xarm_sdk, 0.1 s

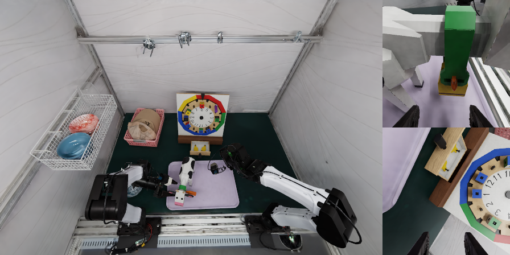R 301 -116 160, 74 25 -63, 46 49 74, 42. L 145 146 84, -13 -92 -37, -99 14 -2, 53. Camera -121 64 881, 64 -1 -77, -2 -100 0
right.set_servo_cartesian([300.9, -116.2, 159.7, 130.4, 14.2, 120.7])
right.set_gripper_position(390)
left.set_servo_cartesian([144.8, 145.9, 83.9, -177.7, -68.2, -100.3])
left.set_gripper_position(498)

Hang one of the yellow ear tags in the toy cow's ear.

right.set_servo_cartesian([334.5, -112.9, 154.9, 146.3, 13.3, 121.0])
right.set_gripper_position(399)
left.set_servo_cartesian([144.6, 146.0, 83.8, -177.7, -68.2, -100.3])
left.set_gripper_position(507)
